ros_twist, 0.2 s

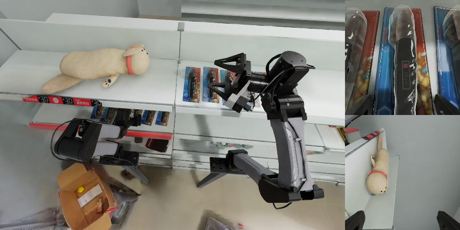R 159 -109 499, 17 99 0, 2 0 100, 91. L 267 269 17, 75 -6 -66, -7 -100 1, 76. Camera -195 4 842, 51 3 -86, 7 -100 1

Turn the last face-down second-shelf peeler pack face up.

right_twist: {linear: {x: 0.000, y: 0.000, z: 0.000}, angular: {x: 0.00, y: 0.00, z: 0.00}}
right_gripper: {position: 0.092}
left_twist: {linear: {x: -0.019, y: 0.005, z: 0.045}, angular: {x: 0.01, y: -0.15, z: 0.13}}
left_gripper: {position: 0.076}
